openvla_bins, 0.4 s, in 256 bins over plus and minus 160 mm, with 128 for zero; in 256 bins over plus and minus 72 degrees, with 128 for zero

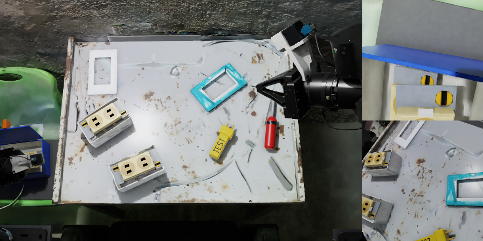R 150 -59 710, -74 -8 67, 63 -44 64, 0. L -485 134 1211, 25 -2 97, 23 97 -4, 38. Camera 1504, -3 -31 -95

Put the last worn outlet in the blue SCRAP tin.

128 128 128 128 128 128 0 127 123 126 124 129 128 77
